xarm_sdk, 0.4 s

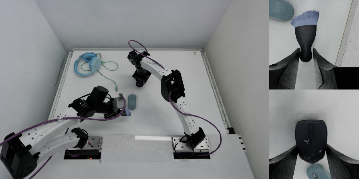R 414 -32 42, 20 -18 -96, -54 -84 4, 54. L 152 112 116, 15 -69 -71, -98 -20 -2, 25. Camera -110 13 856, 49 0 -87, 0 -100 0
right.set_servo_cartesian([413.6, -32.4, 41.6, 177.6, -15.5, -32.4])
right.set_gripper_position(503)
left.set_servo_cartesian([151.7, 111.8, 116.2, -178.6, -44.8, -79.5])
left.set_gripper_position(233)

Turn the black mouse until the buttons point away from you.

right.set_servo_cartesian([416.7, 3.2, 32.4, 178.2, -14.9, -9.4])
right.set_gripper_position(130)
left.set_servo_cartesian([152.0, 111.9, 116.2, -178.6, -44.8, -79.5])
left.set_gripper_position(0)
